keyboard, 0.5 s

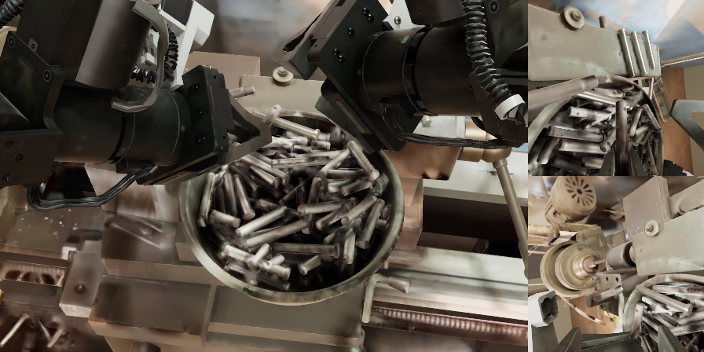R 29 383 358, -56 62 55, 61 76 -23, 55. L -16 426 331, 71 60 37, 69 -70 -18, 10. Camera 683, -1 83 56, 100 2 0

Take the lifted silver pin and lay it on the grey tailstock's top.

R> a10 f7 w1 L> d1 r4 w1 l1 x10
